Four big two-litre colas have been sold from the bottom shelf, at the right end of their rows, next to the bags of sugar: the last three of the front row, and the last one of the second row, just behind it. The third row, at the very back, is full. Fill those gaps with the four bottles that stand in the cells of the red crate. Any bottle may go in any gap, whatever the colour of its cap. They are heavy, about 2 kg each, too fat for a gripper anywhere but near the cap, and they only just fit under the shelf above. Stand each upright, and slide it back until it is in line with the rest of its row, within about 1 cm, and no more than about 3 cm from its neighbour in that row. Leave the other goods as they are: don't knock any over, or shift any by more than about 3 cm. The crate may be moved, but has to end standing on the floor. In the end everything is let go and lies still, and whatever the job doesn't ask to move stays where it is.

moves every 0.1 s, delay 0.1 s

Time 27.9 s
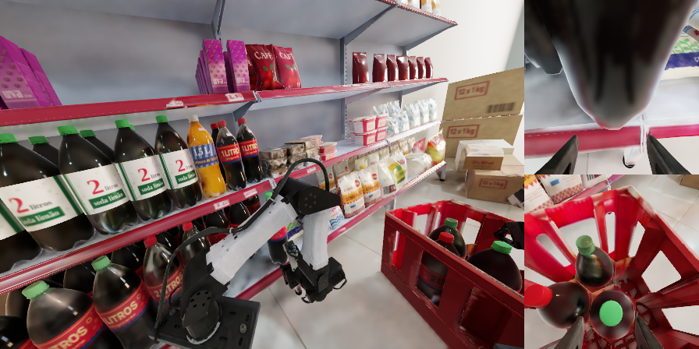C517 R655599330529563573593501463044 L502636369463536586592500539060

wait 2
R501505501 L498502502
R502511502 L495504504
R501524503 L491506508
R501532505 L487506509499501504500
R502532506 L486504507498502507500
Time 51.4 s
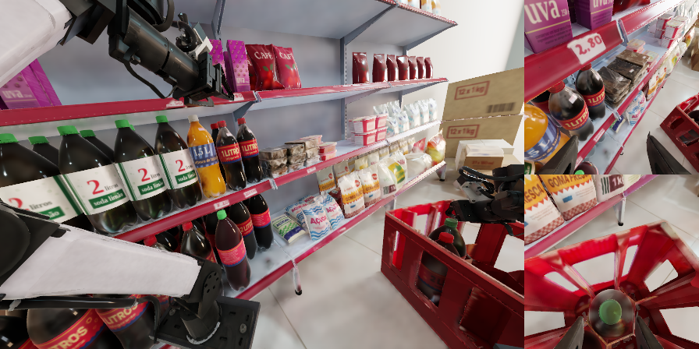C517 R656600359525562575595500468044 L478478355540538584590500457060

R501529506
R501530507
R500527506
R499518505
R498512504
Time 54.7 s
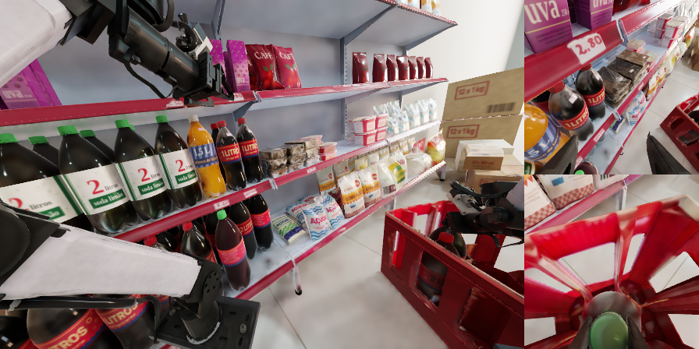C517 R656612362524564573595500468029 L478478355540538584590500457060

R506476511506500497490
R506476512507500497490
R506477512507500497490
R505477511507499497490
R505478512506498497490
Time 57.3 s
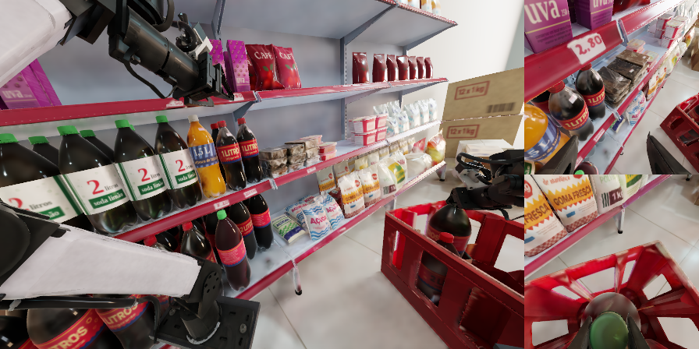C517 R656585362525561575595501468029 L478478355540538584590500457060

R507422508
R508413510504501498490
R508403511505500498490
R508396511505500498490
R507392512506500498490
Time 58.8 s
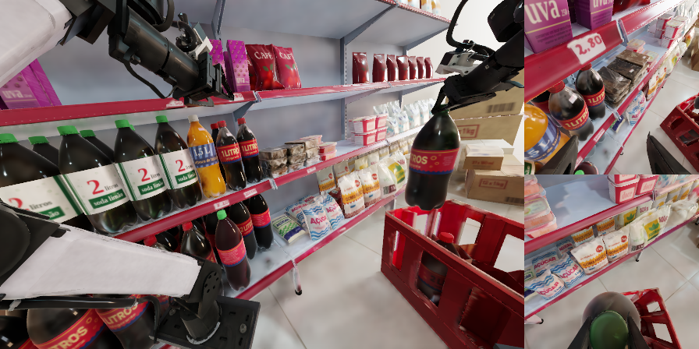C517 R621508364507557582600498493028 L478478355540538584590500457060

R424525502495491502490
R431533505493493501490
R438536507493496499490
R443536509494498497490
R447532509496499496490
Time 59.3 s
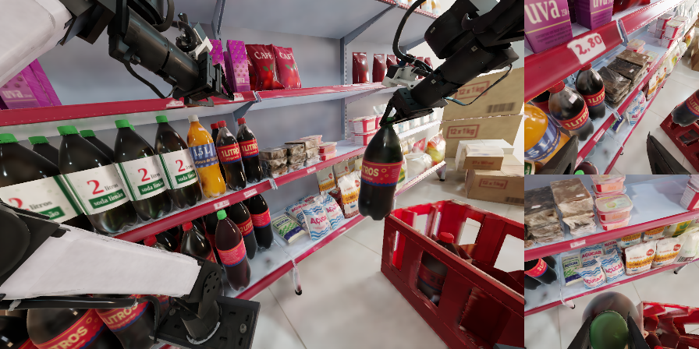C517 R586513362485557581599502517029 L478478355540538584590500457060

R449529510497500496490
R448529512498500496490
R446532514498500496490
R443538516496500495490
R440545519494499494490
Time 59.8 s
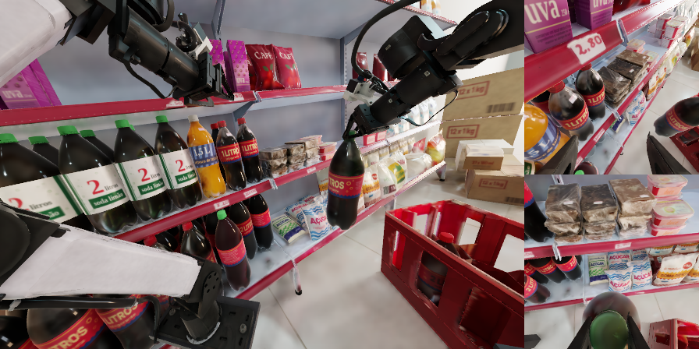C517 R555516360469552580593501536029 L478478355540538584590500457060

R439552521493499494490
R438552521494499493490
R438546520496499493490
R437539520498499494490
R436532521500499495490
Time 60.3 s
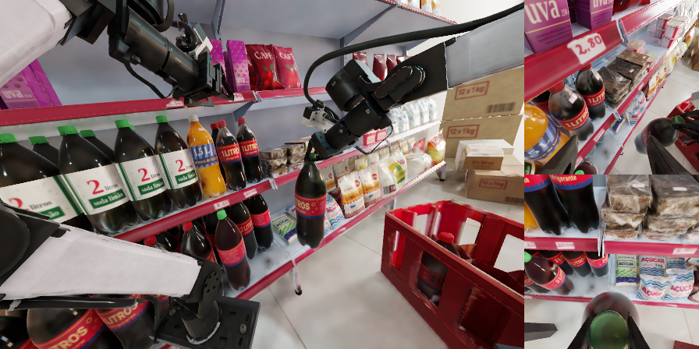C517 R526531358455557569584502554029 L478478355540538584590500457060

R433524523501499496490
R431516524503498498490
R435508524505499500490
R439505523505499501490
R450505521504500500490
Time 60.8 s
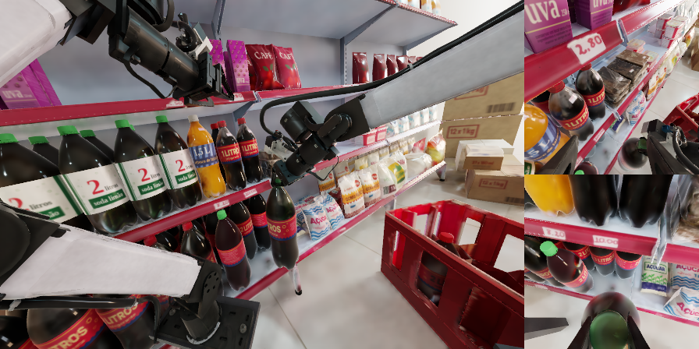C517 R499542359446559559575502566029 L478478355540538584590500457060

R458509520503500498490
R471511519503502497490
R479513519503504496490
R489510518503505496490
R494506520504506496490
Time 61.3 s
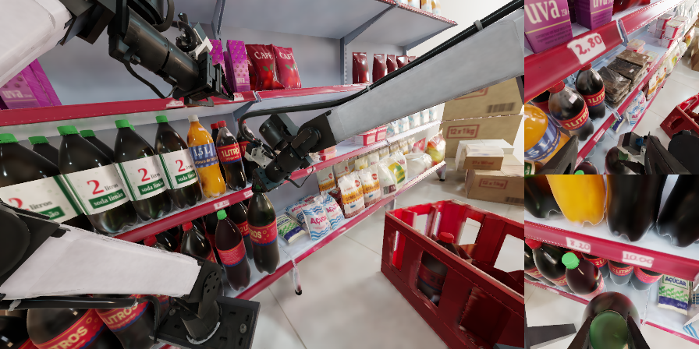C517 R487545359441560555570504571029 L478478355540538584590500457060

R496501520504507497490
R497497520505507498490
R497497520505508498490
R497498520504508498490
R498497519504507498490
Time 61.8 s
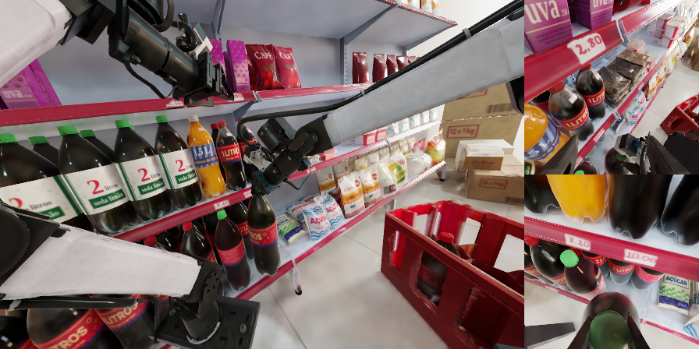C517 R486546360442560555570503571029 L478478355540538584590500457060

R500496515504507499490
R502495510503505499490
R503494507503504500490
R501494504502502500490
R500497502
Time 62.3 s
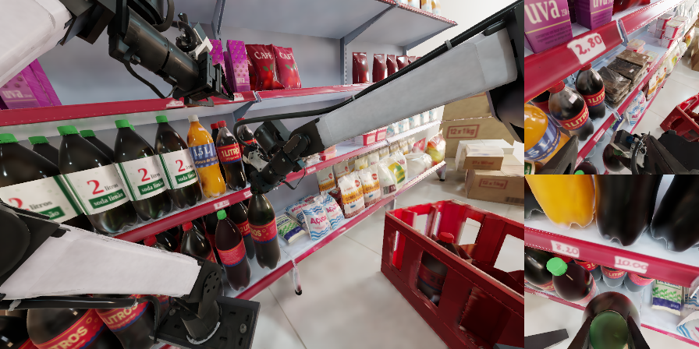C517 R486546364446559560574499567029 L478478355540538584590500457060

R500498500
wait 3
R499503499
R499505500
R498510501
R497514503
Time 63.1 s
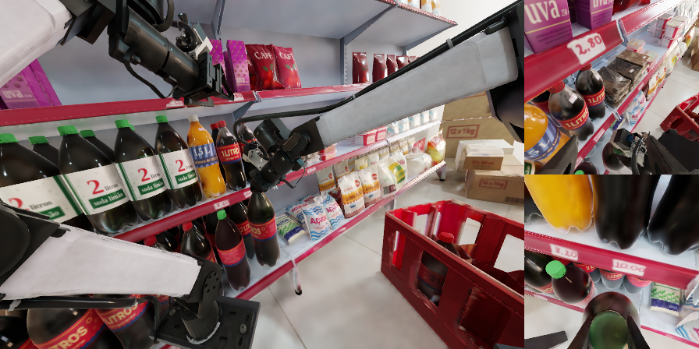C517 R486545364446559561574499567029 L478478355540538584590500457060

R494520505
R494526506499500500490
R492529508
R491530510
R490526512
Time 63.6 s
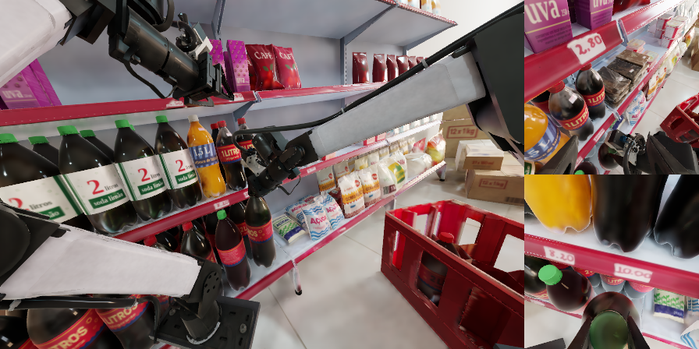C517 R483551367445557561574499567029 L478478355540538584590500457060

R488520514500500500490
R487509515
R487499515502500503490
R488490514503500504490
R490487512503499504490
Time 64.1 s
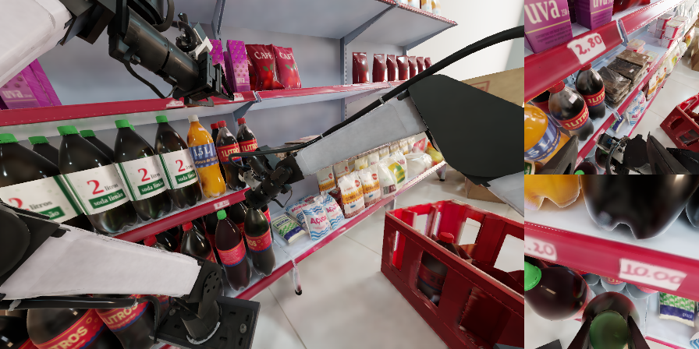C517 R477563372447560560574499567029 L478478355540538584590500457060

R494487509502499503490
R496491507
R499495504
R502498503
R503500502
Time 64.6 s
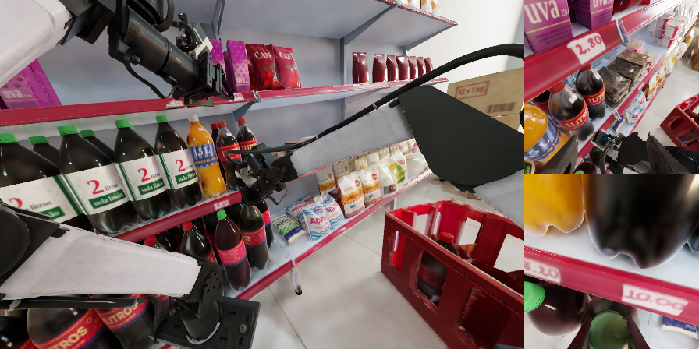C517 R475560374445557561574500567029 L478478355540538584590500457060

R503499502
R502497502
R502496502
R502495502
R502495502
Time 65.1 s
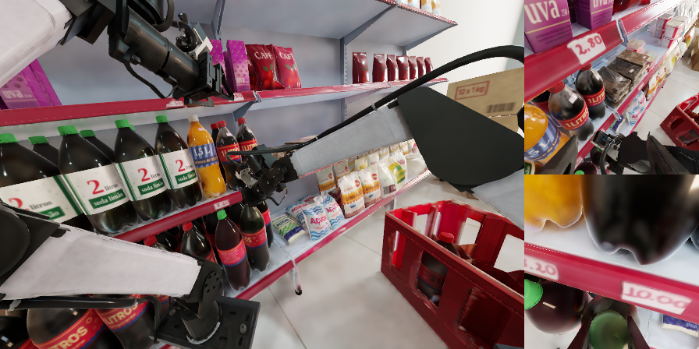C517 R475561374445558560574500568029 L478478355540538584590500457060

R501495501
R500496500
R499495499
R499496499
R499496499
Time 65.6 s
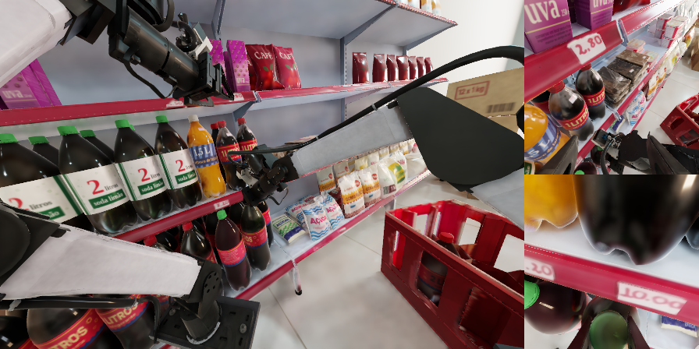C517 R476561375445558560574500567029 L478478355540538584590500457060

R499505500500500500490
R498514500499500499490
R498521500498500497490
R499528500497500496490
R499528500497500496490
R499525499497500497490
R500520499498500497490
R500514499
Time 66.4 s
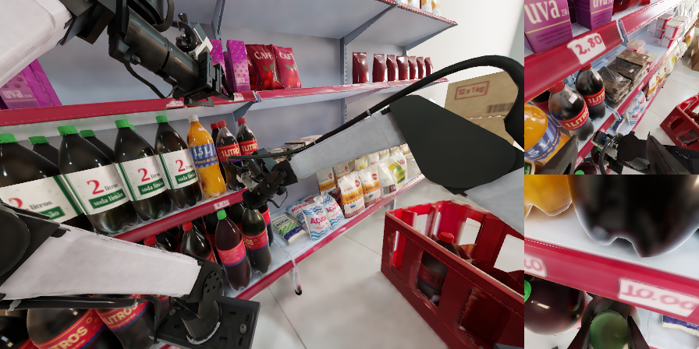C517 R476565375446560559574499567029 L478478355540538584590500457060

R500511499
R500511499
R500511499
R500510499
R503523496496500496490
R506534493493500493490
R510545490491500490490
R513556486489500487490
R513556486489500487490
R513555487489500488490
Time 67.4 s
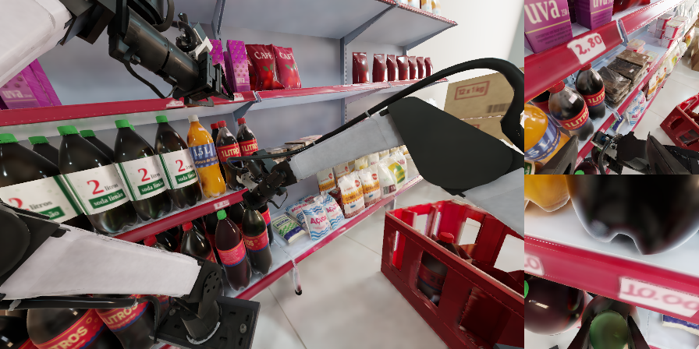C517 R476565375447560559574499567029 L478478355540538584590500457060

R514555488490500488490
R513555488490500488490
R513555488490500488490
R513555488490500489490
R513554489490500489490
R513553489490500489490
R512552489490500489490
R511551489491500490490
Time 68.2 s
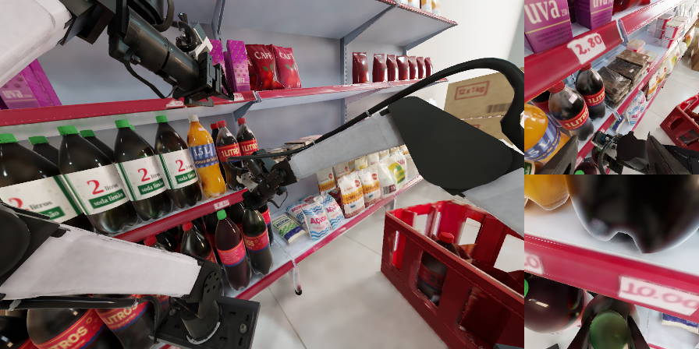C517 R476565375447561559574499567029 L478478355540538584590500457060

R511549490491500490490
R511549490492500491490
R510546491492500491490
R505529495496500496517
R500511501500500500517
R500512500500500500514
R498501501
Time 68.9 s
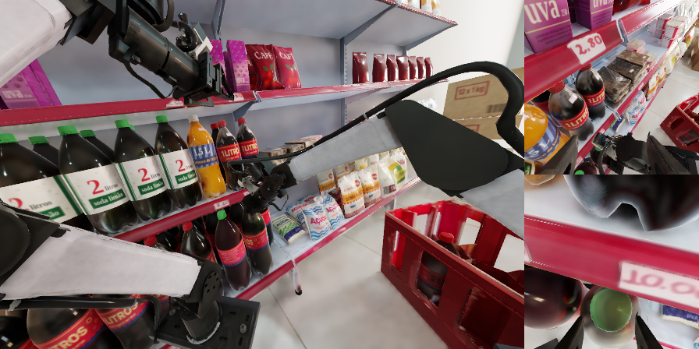C517 R477570374449564557574499567044 L478478355540538584590500457060

R502493497
R506491492
R517482481
R525472471
R537460469503501505500
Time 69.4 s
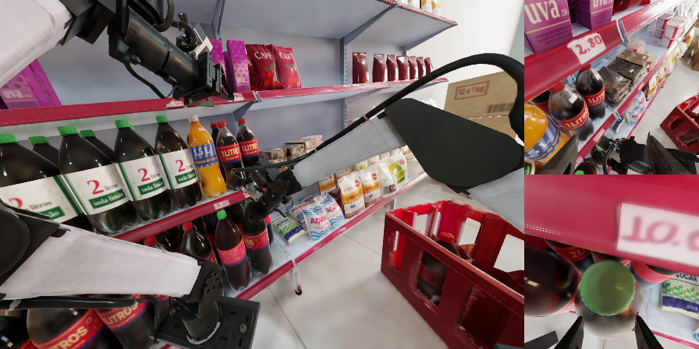C517 R483576369452569555574498567044 L478478355540538584590500457060

R544449471505503507500
R558458479506508508500
R569474488505512507500
R581490495503516505500
R585496498502517504500
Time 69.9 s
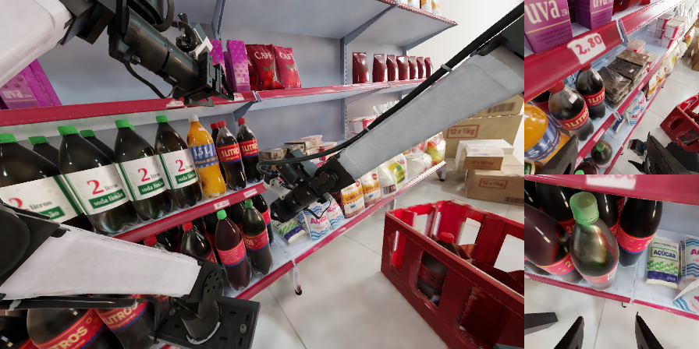C517 R508570358456566561579497561044 L478478355540538584590500457060

R583494497503517505500
R581492496504516506500
R581492496504516506500
R580495495504515506500
R579497494504514505500
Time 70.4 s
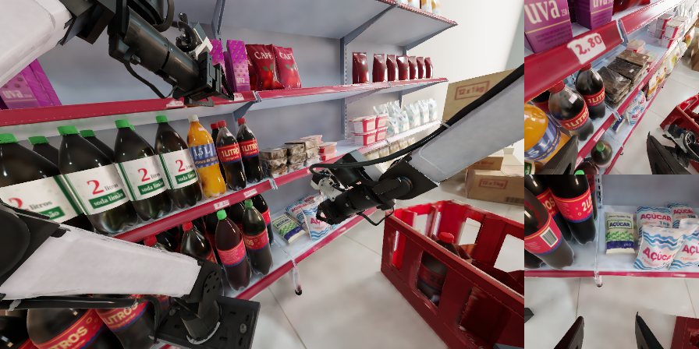C517 R545575355472566570592497540044 L478478355540538584590500457060

R577498493504513505500
R575499492504511504500
R574500492505510504500
R572500492505509503500
R571502492505508503500
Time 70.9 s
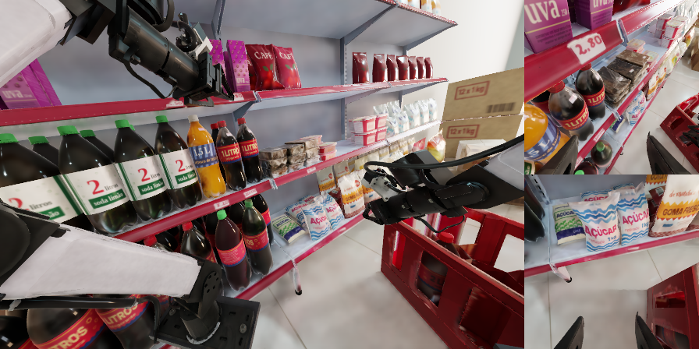C517 R581580350490566574599498516044 L478478355540538584590500457060

R570502492505507502500
R569502492505506502500
R568502492505505502500
R568504493505505501500
R562513493504505501500
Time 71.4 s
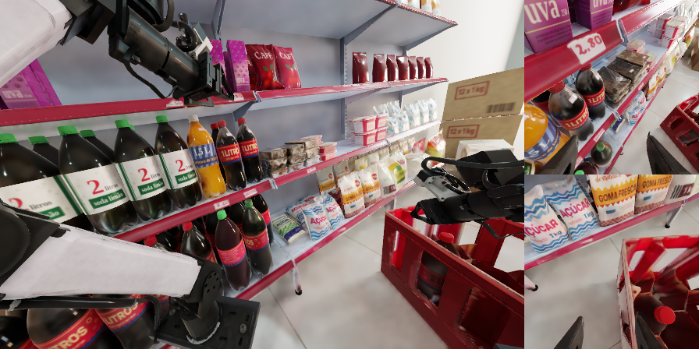C517 R617585346505565576600500493044 L478478355540538584590500457060

R558516495504506500500
R540523499504501500500
R526527503505498500500
R511520506505495500500
R503513506505495500500
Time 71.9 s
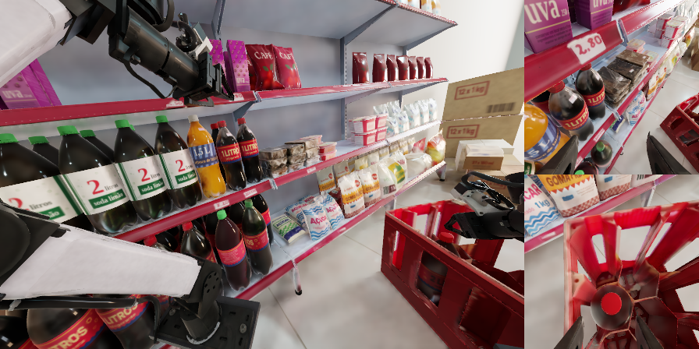C517 R634599342511567574599501484044 L478478355540538584590500457060

R501499508506495499500
R500493507505496499500
R501489507505497499500
R501489508506497499500
R501488508506498499500
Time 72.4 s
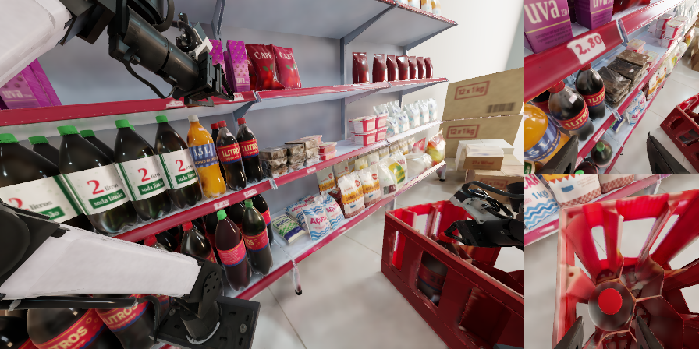C517 R634602342509566574599501486044 L478478355540538584590500457060

R501489507505498499500
R501491505504498499500
R502492505504499499500
R502492505503499499500
R501495503
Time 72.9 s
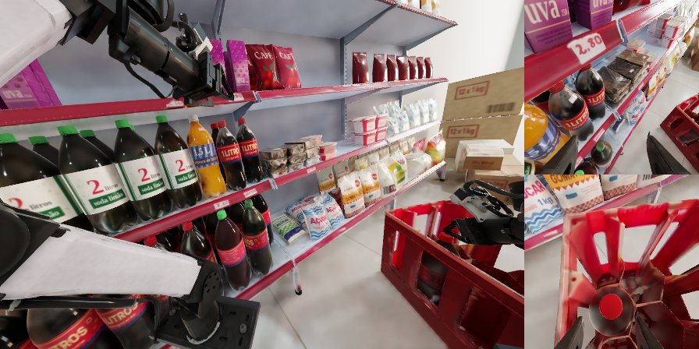C517 R634600343508563577599501488044 L478478355540538584590500457060

R501496502
R501497501
R501498500
hold
hold
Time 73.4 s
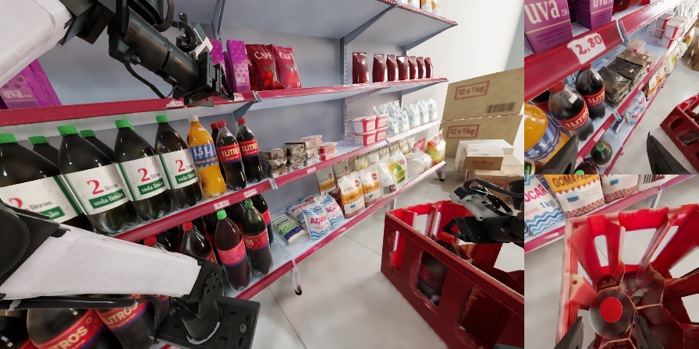C517 R634599344508562578599501489044 L478478355540538584590500457060

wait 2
R501505502
R501510503
R501522506
R498536506
R496540504496501502500
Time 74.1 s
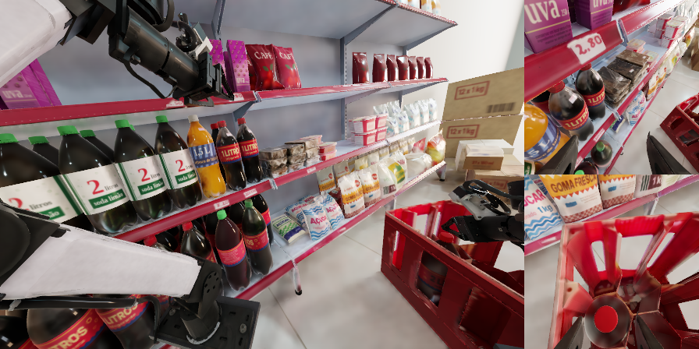C517 R636602347509560580599499489044 L478478355540538584590500457060

R496537503496501502500
R496528502497501502500
R496523501497501502500
R496516499497501502500
R495513498497501502500
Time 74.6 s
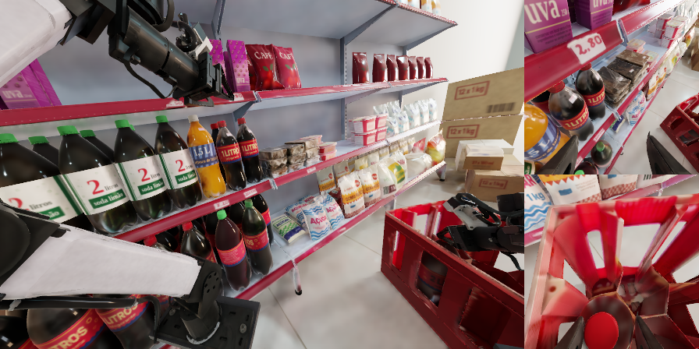C517 R636610348509561579599499489044 L478478355540538584590500457060

R495511497498502502500
R495511497497502502500
R495511496497502502500
R495511496497502503500
R496510496497501502500
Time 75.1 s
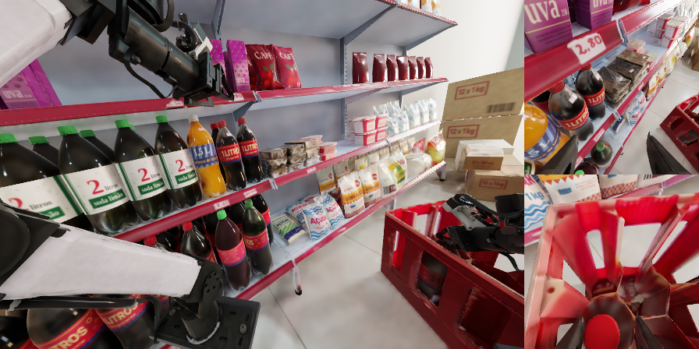C517 R636611348509561579599499489044 L478478355540538584590500457060

R497506497
R498502499
R499501499
R499501499
R499501499
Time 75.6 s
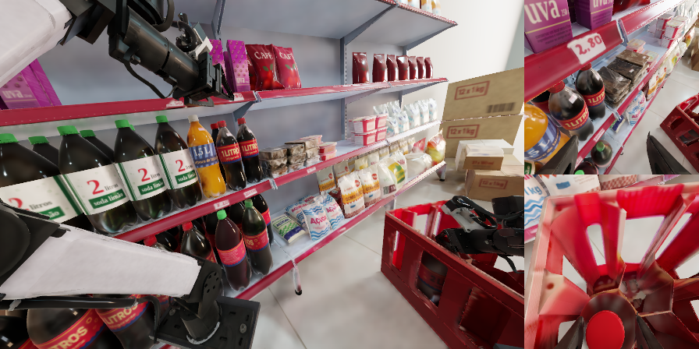C517 R636612348509562578599500488044 L478478355540538584590500457060

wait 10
R499501499500500501460
R499501499500500501460
R500501499500500500472
R501501499500501500472
R501501499500501500472
R503487505502501499490
R505474511505501499490
R505474511505501499490
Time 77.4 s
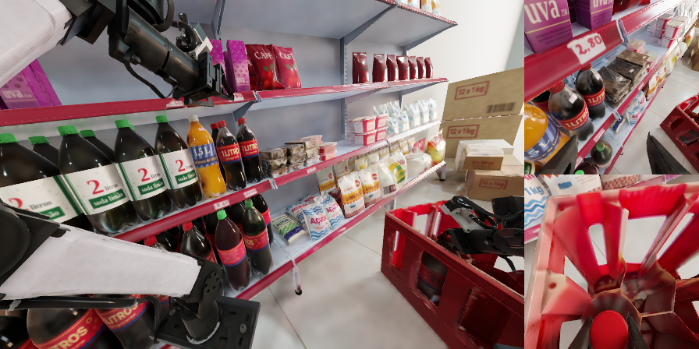C517 R635612348509563577599501488028 L478478355540538584590500457060

R505474512506500498490
R504475513507500498490
R504475513507499498490
R504475513507499498490
R504474513508499498490
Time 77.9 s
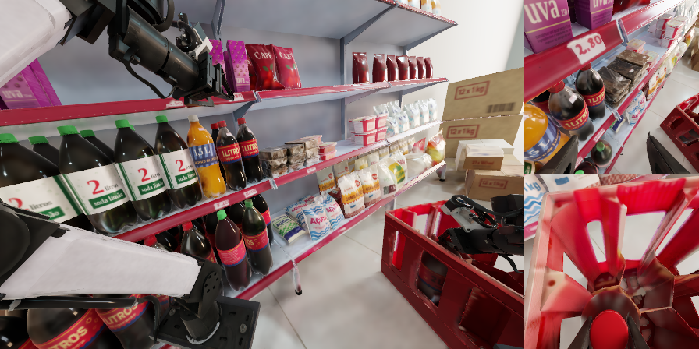C517 R635612347509565575599501487028 L478478355540538584590500457060

R504475514508499498490
R504476514508499498490
R503476514509498498490
R503477514509498498490
R503477514509498498490
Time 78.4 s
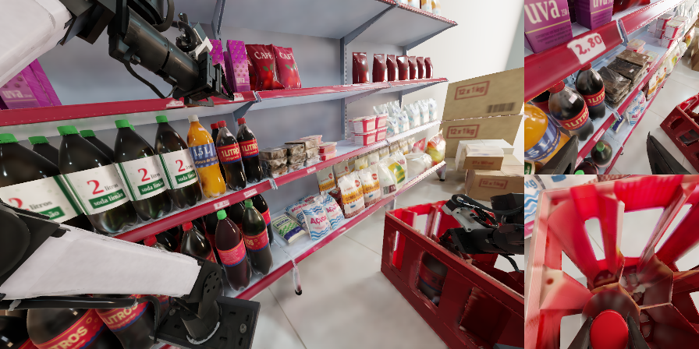C517 R635612347510566574599501486028 L478478355540538584590500457060

R503478514508497498490
R503480514508497497490
R503482513507497497490
R502487511506497498490
R502489510505498498490
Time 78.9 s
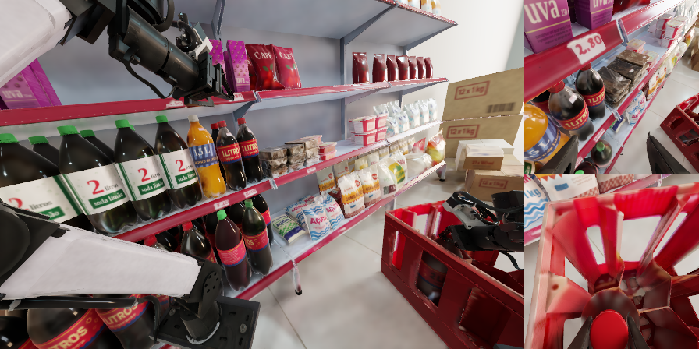C517 R635609348510564576599502486028 L478478355540538584590500457060

R502490509504498498490
R501491509504498498490
R501492508504498499490
R501494507503498499490
R501496505
